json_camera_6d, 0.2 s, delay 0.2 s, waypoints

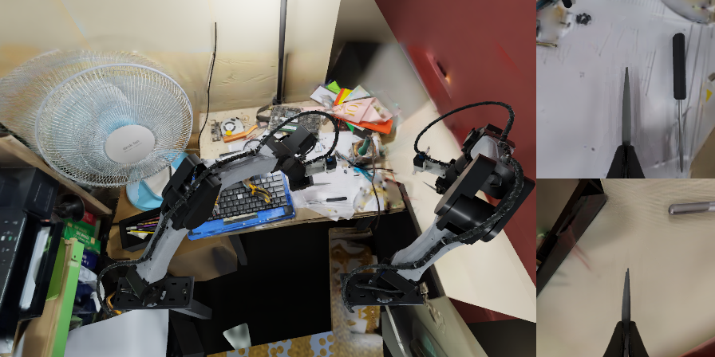R 513 35 914, 4 45 89, 64 -70 32, 6. L 129 14 958, 51 38 78, 10 87 -49, 5. Camera 888, -2 -47 -88
{"right": {"position": [0.513, 0.035, 0.914], "rotation": [-0.770, -0.554, 0.317, 0.637, -0.700, 0.323], "gripper": 0.006}, "left": {"position": [0.129, 0.014, 0.958], "rotation": [0.857, -0.326, -0.400, 0.103, 0.867, -0.487], "gripper": 0.005}}

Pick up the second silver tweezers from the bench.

{"right": {"position": [0.513, 0.035, 0.906], "rotation": [-0.770, -0.552, 0.318, 0.637, -0.694, 0.336], "gripper": 0.002}, "left": {"position": [0.128, -0.002, 0.935], "rotation": [0.837, -0.332, -0.434, 0.114, 0.883, -0.455], "gripper": 0.000}}
